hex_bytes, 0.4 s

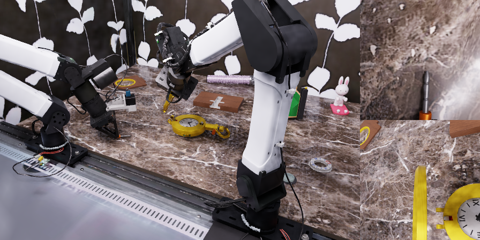R -20 372 869, -10 62 78, 85 46 -26, 11. L -208 508 849, 41 91 11, 24 1 -97, 9. Camera 527, -1 48 88, 100 1 0

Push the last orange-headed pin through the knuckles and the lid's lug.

800800800800800800FFF7DD81E77A7FE833816FFF
